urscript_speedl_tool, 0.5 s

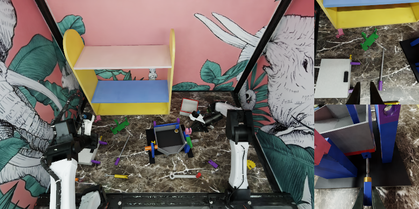R 201 824 484, -84 49 -25, -14 24 96, 10. L -293 652 354, 10 74 66, 99 -3 -12, 14. Camera 878, 0 77 64, 100 0 0

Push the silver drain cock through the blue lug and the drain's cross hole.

speedl(in_tool([-0.001, 0.000, 0.000, 0.00, 0.00, 0.00]), a=5) # right
rq_move(255) # right
speedl(in_tool([0.000, -0.003, -0.001, 0.01, -0.01, -0.01]), a=5) # left
rq_move(219) # left
